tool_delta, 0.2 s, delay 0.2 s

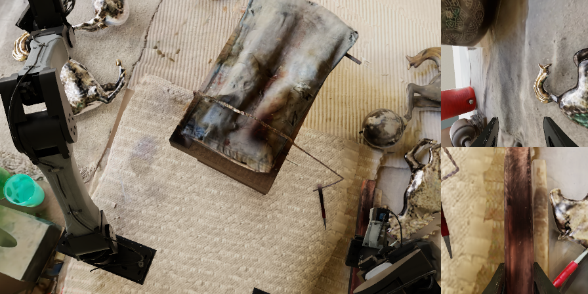R 343 1175 98, 9 86 50, 98 0 -19, 31. L -449 1032 606, -59 61 52, 61 76 -21, 49. Camera 1229, 0 96 27, 100 0 0

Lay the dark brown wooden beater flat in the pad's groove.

R533488461496498501469 L500500500500500500501
